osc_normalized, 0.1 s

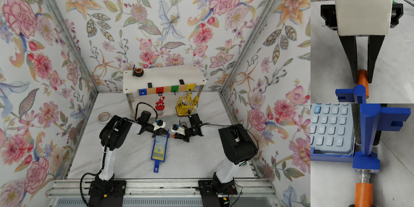R 301 -103 23, 11 70 -71, 99 -16 0, 16. L 314 -36 51, -19 -94 -27, -98 19 1, 7. Camera -110 31 878, 64 1 -77, 0 -100 -1

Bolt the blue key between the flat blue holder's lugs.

[0.006, 0.011, -0.001, 0.000, 0.000, 0.000, 1.00, 0.002, -0.001, 0.001, 0.000, 0.000, 0.000, 1.00]
